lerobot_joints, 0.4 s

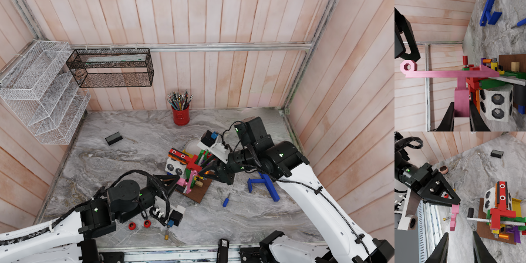R joints 30 63 78 -59 -39 -21, 192 -81 304, 13 81 -58, 93 -31 -22, 28. L joints -64 54 37 3 -12 84, 191 9 238, 60 -75 -28, -21 20 -96, 17. Camera -115 -55 858, 63 -1 -77, -3 -100 -1
{"right_j1.pos": 29.7, "right_j2.pos": 63.4, "right_j3.pos": 77.5, "right_j4.pos": -58.7, "right_j5.pos": -38.8, "right_j6.pos": -20.8, "right_grip.pos": 26, "left_j1.pos": -64.0, "left_j2.pos": 53.6, "left_j3.pos": 36.8, "left_j4.pos": 2.8, "left_j5.pos": -12.5, "left_j6.pos": 83.9, "left_grip.pos": 15}

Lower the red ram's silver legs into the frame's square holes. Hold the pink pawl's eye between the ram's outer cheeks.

{"right_j1.pos": 30.3, "right_j2.pos": 63.4, "right_j3.pos": 77.6, "right_j4.pos": -61.0, "right_j5.pos": -39.0, "right_j6.pos": -20.1, "right_grip.pos": 25, "left_j1.pos": -64.2, "left_j2.pos": 53.9, "left_j3.pos": 35.7, "left_j4.pos": 3.5, "left_j5.pos": -12.9, "left_j6.pos": 84.2, "left_grip.pos": 1}
